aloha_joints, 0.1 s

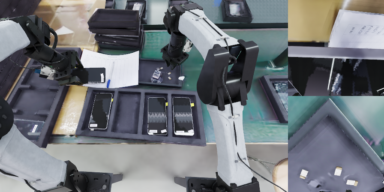R joints 16 146 137 -79 -1 61, 481 -92 57, 4 2 -100, -71 -70 -4, 23. L joints 17 107 85 -60 18 -83, 381 287 112, 22 -26 -94, 97 17 18, 76. Camera 50 2 551, 48 4 -88, 4 -100 -3
[0.291, 1.871, 1.485, -1.038, 0.318, -1.453, 0.83, 0.277, 2.542, 2.395, -1.378, -0.009, 1.064, 0.25]

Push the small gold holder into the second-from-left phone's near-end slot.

[0.291, 1.871, 1.485, -1.038, 0.318, -1.453, 0.65, 0.267, 2.518, 2.374, -1.372, -0.004, 1.264, 0.25]
